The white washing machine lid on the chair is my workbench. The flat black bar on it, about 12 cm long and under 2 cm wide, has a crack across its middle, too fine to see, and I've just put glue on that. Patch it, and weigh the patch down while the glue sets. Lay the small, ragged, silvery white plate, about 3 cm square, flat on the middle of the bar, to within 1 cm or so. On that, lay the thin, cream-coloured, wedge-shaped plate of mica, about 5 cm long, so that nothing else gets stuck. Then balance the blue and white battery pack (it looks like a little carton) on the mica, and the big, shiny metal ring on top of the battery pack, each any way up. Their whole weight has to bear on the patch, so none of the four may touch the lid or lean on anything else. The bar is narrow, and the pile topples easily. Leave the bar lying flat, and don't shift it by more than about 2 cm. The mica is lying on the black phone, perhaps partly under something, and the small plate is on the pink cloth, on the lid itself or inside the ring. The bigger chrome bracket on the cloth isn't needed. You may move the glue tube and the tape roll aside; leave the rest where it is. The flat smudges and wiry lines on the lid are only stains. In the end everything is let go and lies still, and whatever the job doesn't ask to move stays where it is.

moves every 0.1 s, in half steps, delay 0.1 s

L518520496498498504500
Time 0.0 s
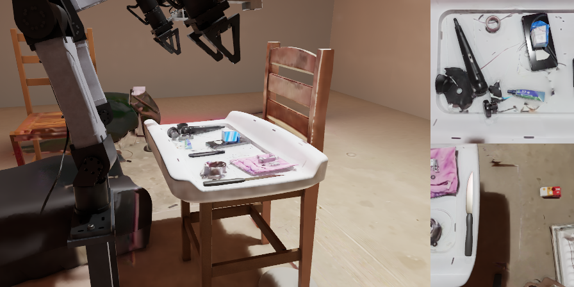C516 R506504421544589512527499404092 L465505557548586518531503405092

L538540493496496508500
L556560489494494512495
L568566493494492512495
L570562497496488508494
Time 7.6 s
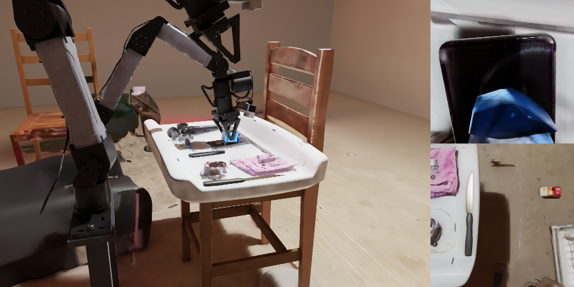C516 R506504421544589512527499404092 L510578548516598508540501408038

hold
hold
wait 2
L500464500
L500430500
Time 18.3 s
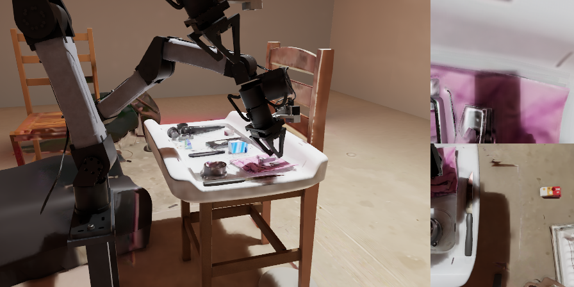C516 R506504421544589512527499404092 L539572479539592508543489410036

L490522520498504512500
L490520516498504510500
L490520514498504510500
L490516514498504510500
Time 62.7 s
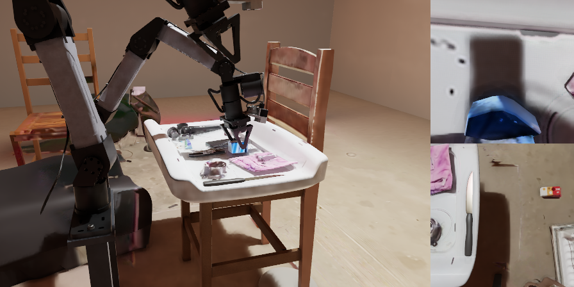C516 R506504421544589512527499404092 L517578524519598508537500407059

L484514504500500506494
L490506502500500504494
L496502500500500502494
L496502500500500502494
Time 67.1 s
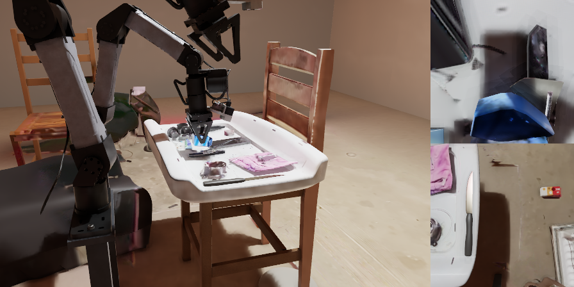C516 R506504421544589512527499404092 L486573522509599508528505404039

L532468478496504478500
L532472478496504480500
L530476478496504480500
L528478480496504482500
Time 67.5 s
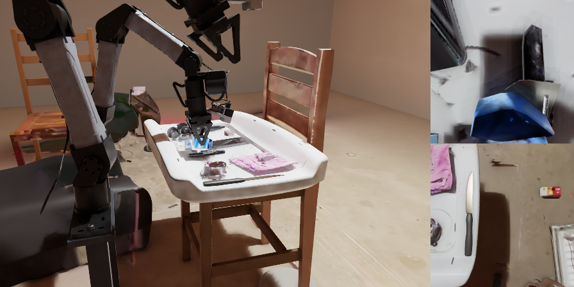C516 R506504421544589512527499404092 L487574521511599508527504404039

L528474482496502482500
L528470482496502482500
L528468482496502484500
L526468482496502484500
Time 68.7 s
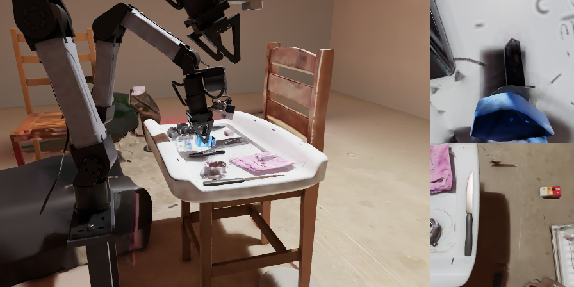C516 R506504421544589512527499404092 L490572519518598507526502403039

L504496498
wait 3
L504506496
L504512494
L506514492
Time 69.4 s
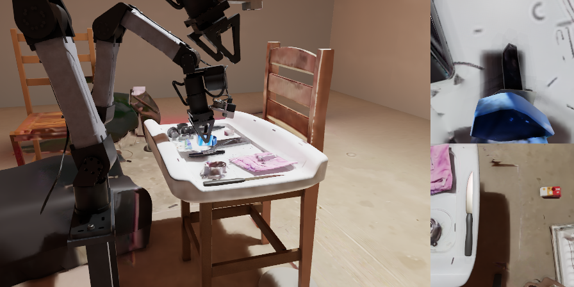C516 R506504421544589512527499404092 L490572519519598507526501403039

L504518492
L502524494
L500528496
L498532498
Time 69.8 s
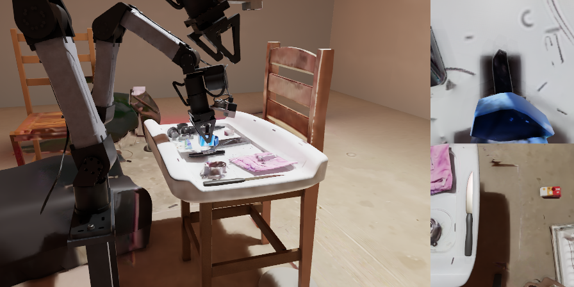C516 R506504421544589512527499404092 L492571517521598506526500403039

L496536500500500506500
L492536502502500508500
L488536502502500510500
L486538502502500512500
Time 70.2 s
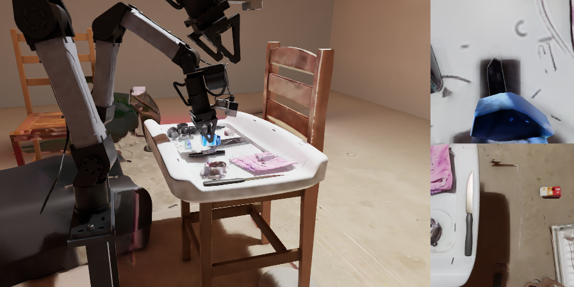C516 R506504421544589512527499404092 L493571517524597506526499403039

L484538502502500512500
L484538502502500512500
L486532502502500510500
L488522502502500508500
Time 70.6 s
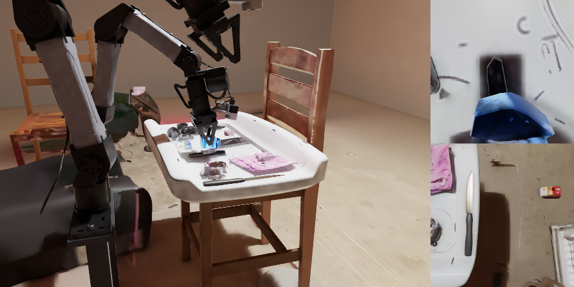C516 R506504421544589512527499404092 L493574517521598506526500403039

L490512502
L492506502
L494504502
L494502502
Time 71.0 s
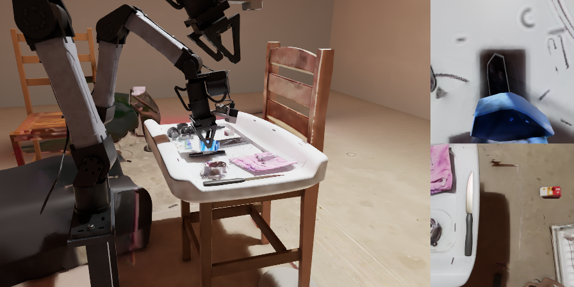C516 R506504421544589512527499404092 L492575517519598506526501403039

hold
hold
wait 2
L498500500500500500532
L498500500500500500532
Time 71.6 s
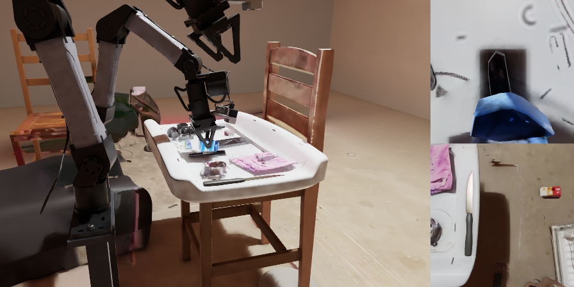C516 R506504421544589512527499404092 L492576517519598506526501403052

L498500500500500500518
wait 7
L500478500
L500458500
L502430500
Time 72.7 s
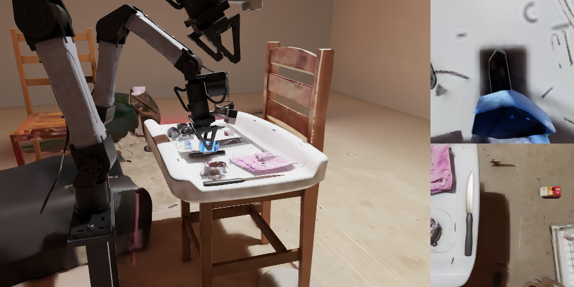C516 R506504421544589512527499404092 L491576517518598506526501403070

L506402500
L510408478498492496500
L505428460496484500500
L497466436494472508506
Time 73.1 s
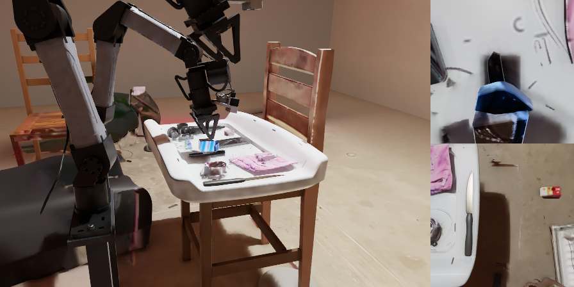C516 R506504421544589512527499404092 L493566515520598506527500404070

L493488424494464512506
L497502444496466512500
L497510442496462514505
L499508438496458514505
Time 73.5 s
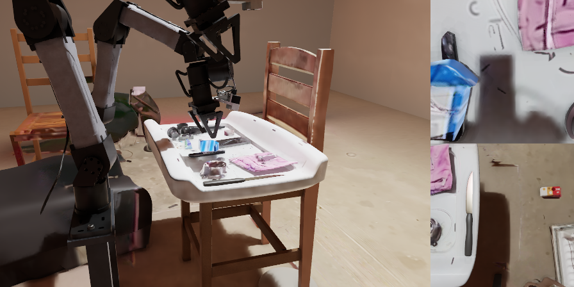C516 R506504421544589512527499404092 L493564503516599505540498408077

L503502446496464510500
L501502438496462510500
L499502434496458514500
L501502444498464512500
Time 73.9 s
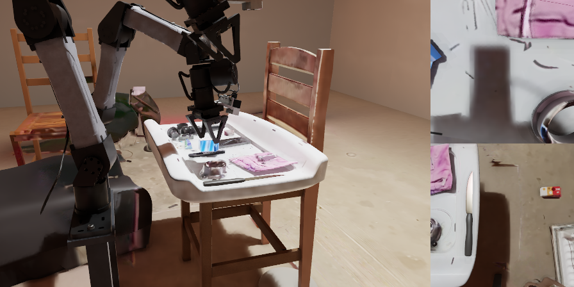C516 R506504421544589512527499404092 L494564492512599505555497417079

L497504438496462514508
L491504442498462514508
L495502448498464514500
L493504452498468514500
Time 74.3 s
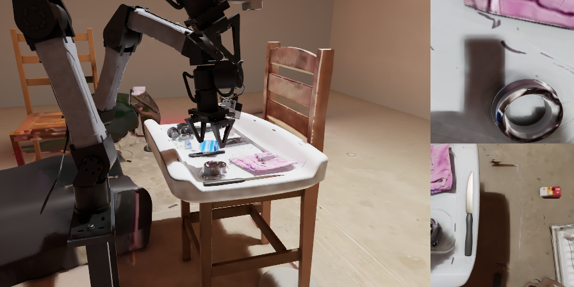C516 R506504421544589512527499404092 L495565481509599503566496425087

L491504462500472514500
L492504468500474512500
L490506474500478512500
L490506480502482512500
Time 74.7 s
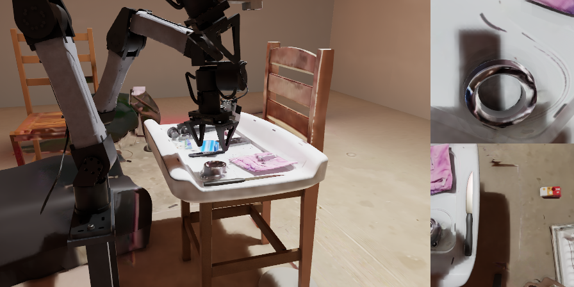C516 R506504421544589512527499404092 L495565473507600502575496434087

L492506484502486512505
L492504484502488510505
L490504486502488510500
L490504486502488510500
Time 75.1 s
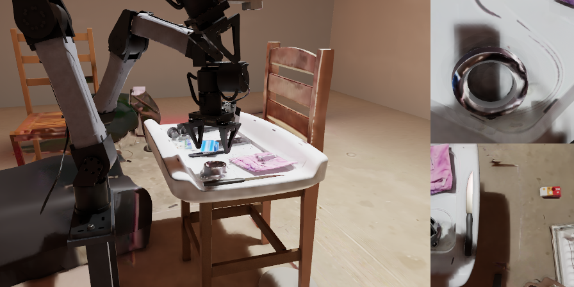C516 R506504421544589512527499404092 L495565470505600501579497439091

L492506488504490510500
L490506494504494510500
L490506500504496508500
L488506504504498508500
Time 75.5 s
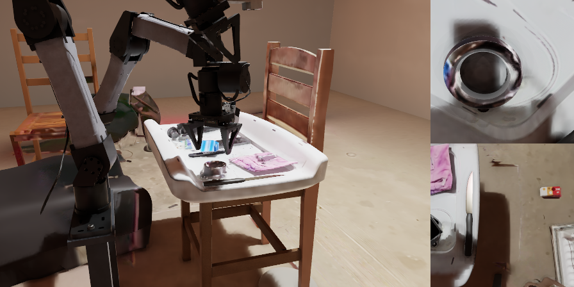C516 R506504421544589512527499404092 L495565467504600501582497442091

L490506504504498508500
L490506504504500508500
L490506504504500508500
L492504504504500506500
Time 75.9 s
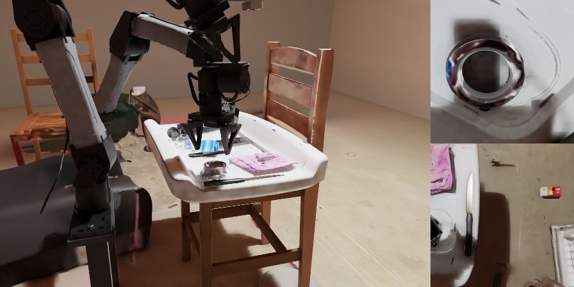C516 R506504421544589512527499404092 L495565467503600501582498443091

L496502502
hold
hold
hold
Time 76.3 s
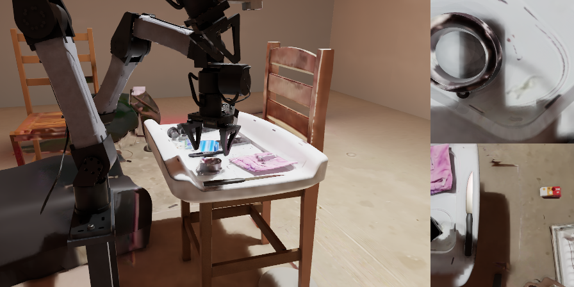C516 R506504421544589512527499404092 L494565468501600502582501443091

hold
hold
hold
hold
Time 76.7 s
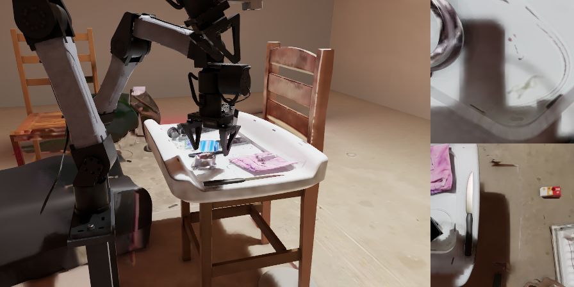C516 R506504421544589512527499404092 L494565468500600502582501443091

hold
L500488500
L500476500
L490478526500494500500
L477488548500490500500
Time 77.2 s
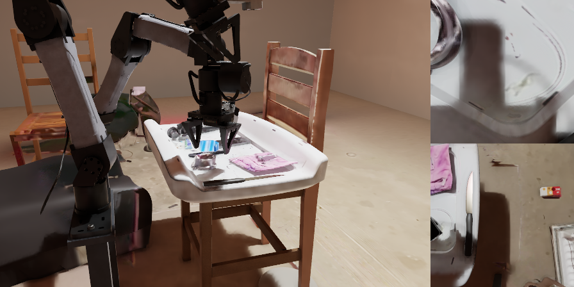C516 R506504421544589512527499404092 L494564467501600502582500443091

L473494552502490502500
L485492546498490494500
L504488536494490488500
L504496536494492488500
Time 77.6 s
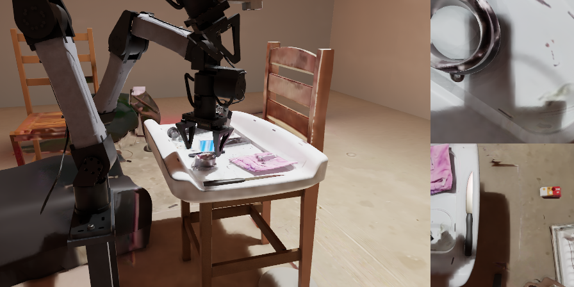C516 R506504421544589512527499404092 L488567473495600506583508445091

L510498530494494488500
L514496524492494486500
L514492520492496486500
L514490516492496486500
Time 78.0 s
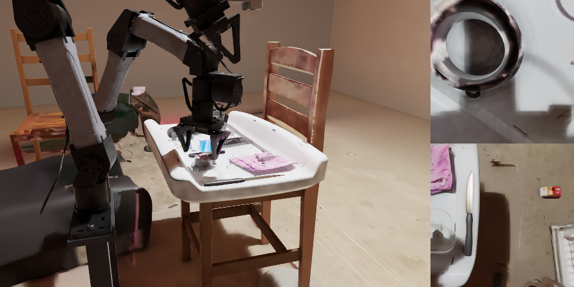C516 R506504421544589512527499404092 L486570476494600506584508447091

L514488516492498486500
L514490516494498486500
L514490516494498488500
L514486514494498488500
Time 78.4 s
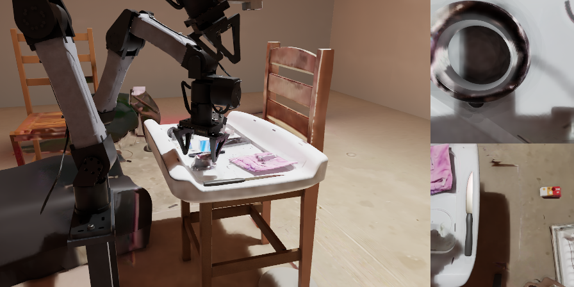C516 R506504421544589512527499404092 L486572477495600505585507447091

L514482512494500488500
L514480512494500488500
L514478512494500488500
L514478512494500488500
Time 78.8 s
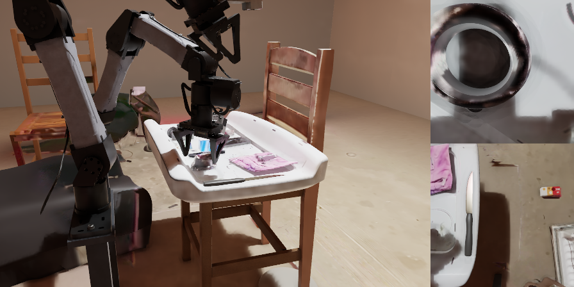C516 R506504421544589512527499404092 L486573478495600505585507448091

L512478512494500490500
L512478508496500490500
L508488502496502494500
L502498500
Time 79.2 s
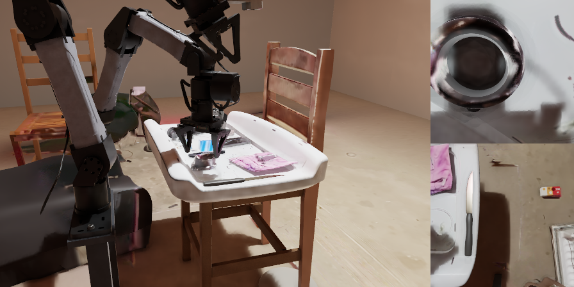C516 R506504421544589512527499404092 L488570479500600502586501448091

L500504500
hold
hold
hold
